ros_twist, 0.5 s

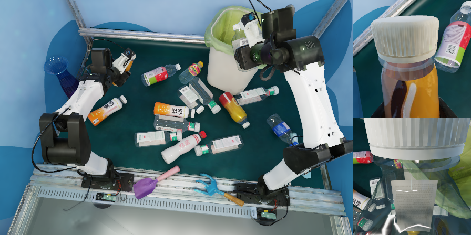R 377 -157 360, 65 23 -72, 44 -89 11, 48. L 432 294 170, 76 -13 -63, -46 -79 -39, 48. Camera -148 26 890, 46 3 -89, 8 -100 1

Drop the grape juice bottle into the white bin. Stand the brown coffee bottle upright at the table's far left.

right_twist: {linear: {x: 0.127, y: -0.039, z: 0.049}, angular: {x: 0.20, y: -0.36, z: -0.19}}
right_gripper: {position: 0.036}
left_twist: {linear: {x: 0.101, y: 0.029, z: 0.010}, angular: {x: -0.42, y: -0.42, z: 0.36}}
left_gripper: {position: 0.034}
